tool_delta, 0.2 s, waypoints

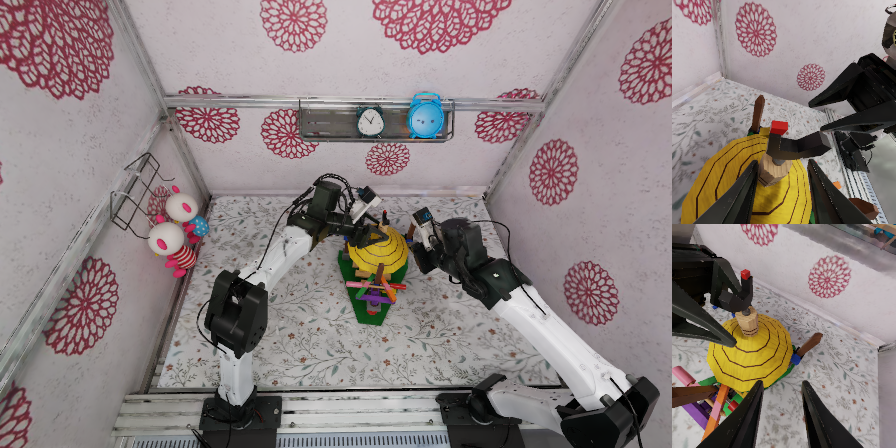R 220 629 436, -28 59 76, 87 -19 47, 40. L 131 644 481, 95 32 5, 15 -30 -94, 52. Camera 909, 1 79 62, 100 -2 0

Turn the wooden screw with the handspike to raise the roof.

R500500500500500500501 L532511485501508512501
